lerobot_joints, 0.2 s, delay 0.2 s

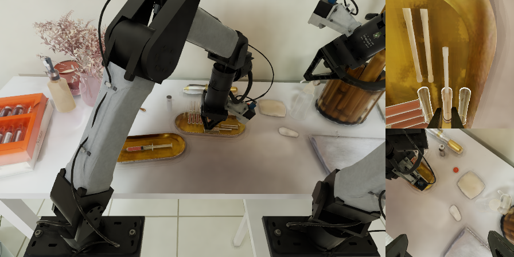R joints -23 76 76 -73 -29 -59, 278 -256 230, 42 36 -84, 65 -76 0, 91. L joints -41 129 98 -65 -5 51, 310 -25 17, -2 13 -99, -100 4 3, 12. Camera -182 46 486, 72 -4 -70, -2 -100 4
{"right_j1.pos": -22.6, "right_j2.pos": 76.5, "right_j3.pos": 76.1, "right_j4.pos": -73.1, "right_j5.pos": -29.5, "right_j6.pos": -58.7, "right_grip.pos": 99, "left_j1.pos": -41.5, "left_j2.pos": 128.9, "left_j3.pos": 97.8, "left_j4.pos": -64.9, "left_j5.pos": -4.7, "left_j6.pos": 50.9, "left_grip.pos": 13}

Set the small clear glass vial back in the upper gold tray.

{"right_j1.pos": -22.6, "right_j2.pos": 76.5, "right_j3.pos": 76.1, "right_j4.pos": -73.1, "right_j5.pos": -29.5, "right_j6.pos": -58.7, "right_grip.pos": 100, "left_j1.pos": -41.5, "left_j2.pos": 124.7, "left_j3.pos": 98.1, "left_j4.pos": -65.0, "left_j5.pos": -4.7, "left_j6.pos": 50.9, "left_grip.pos": 12}
